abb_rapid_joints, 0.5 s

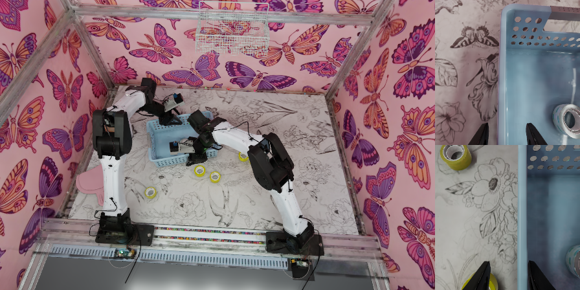R joints 45 130 101 -44 -29 -57, 294 109 59, -16 54 -83, 96 28 0, 42. L joints -2 137 112 -53 44 66, 494 172 65, 12 -70 -70, -96 -26 9, 41. Camera -132 -27 893, 52 2 -86, 5 -100 1
T_ROB_R: MoveAbsJ [45.2,129.8,101.5,-44.0,-29.2,-56.8], vmax, fine, tool0;
T_ROB_R: g_MoveTo 41.8;
T_ROB_L: MoveAbsJ [-1.8,136.5,111.5,-53.0,43.9,66.0], vmax, fine, tool0;
T_ROB_L: g_MoveTo 41.3;

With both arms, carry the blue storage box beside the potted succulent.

T_ROB_R: MoveAbsJ [44.5,126.0,111.9,-55.7,-28.0,-57.5], vmax, fine, tool0;
T_ROB_R: g_MoveTo 42.2;
T_ROB_L: MoveAbsJ [-0.7,134.0,122.3,-66.1,44.4,66.7], vmax, fine, tool0;
T_ROB_L: g_MoveTo 42.1;
